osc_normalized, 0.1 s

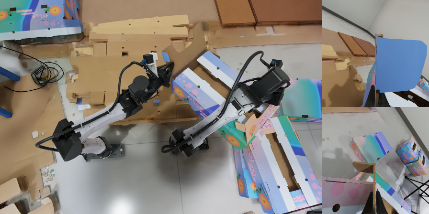R 111 -501 411, 24 -83 -51, -61 -54 58, 3. L 278 -127 379, 70 -71 7, -61 -56 55, 3. Camera -151 -29 1017, 36 -6 -93, -8 -100 3

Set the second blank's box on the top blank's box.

[-0.077, -0.051, 0.002, -0.001, -0.003, -0.036, 1.00, -0.027, -0.074, 0.000, -0.009, 0.007, -0.035, 1.00]
